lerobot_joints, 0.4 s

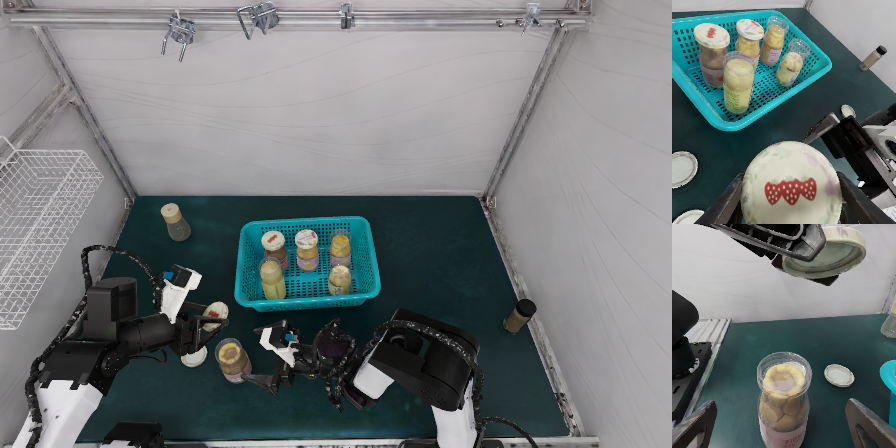R joints 58 109 29 76 -23 -2, 177 107 133, 15 99 -7, 99 -15 1, 91. L joints -4 43 40 -41 41 9, 214 176 220, 51 -69 -52, -61 -71 34, 59. Camera -127 -50 895, 65 -2 -76, -1 -100 1
{"right_j1.pos": 57.7, "right_j2.pos": 109.0, "right_j3.pos": 29.2, "right_j4.pos": 75.9, "right_j5.pos": -23.3, "right_j6.pos": -1.9, "right_grip.pos": 97, "left_j1.pos": -3.8, "left_j2.pos": 43.1, "left_j3.pos": 40.4, "left_j4.pos": -41.0, "left_j5.pos": 40.5, "left_j6.pos": 8.7, "left_grip.pos": 63}

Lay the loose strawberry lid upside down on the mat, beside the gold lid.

{"right_j1.pos": 55.4, "right_j2.pos": 98.9, "right_j3.pos": 29.5, "right_j4.pos": 67.1, "right_j5.pos": -23.9, "right_j6.pos": -0.8, "right_grip.pos": 98, "left_j1.pos": -2.1, "left_j2.pos": 44.6, "left_j3.pos": 42.5, "left_j4.pos": -34.5, "left_j5.pos": 46.2, "left_j6.pos": -7.9, "left_grip.pos": 41}
